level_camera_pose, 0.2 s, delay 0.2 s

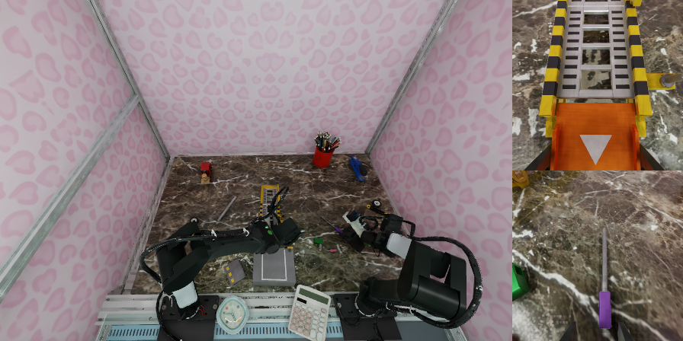R 353 842 379, -51 67 54, 74 3 67, 35. L 41 803 358, 3 84 55, 100 0 -6, 65. Camera 876, -1 76 65, 100 2 0
R588711345449567554574503567035 L510701339503584555600500494065

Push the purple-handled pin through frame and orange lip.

R588715347452568555575500566034 L510701339503584554600500494052
